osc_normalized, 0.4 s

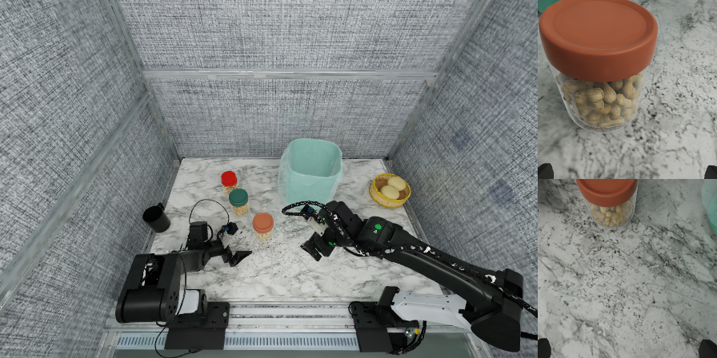R 195 -68 198, 37 44 -82, 77 -64 1, 94. L 235 171 67, 38 -83 -41, -89 -45 9, 94. Camera -121 71 876, 64 0 -77, 0 -100 0

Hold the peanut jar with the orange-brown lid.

[0.171, 0.290, -0.136, 0.005, -0.001, 0.011, -1.00, 0.143, -0.148, -0.097, -0.033, -0.009, -0.040, -1.00]
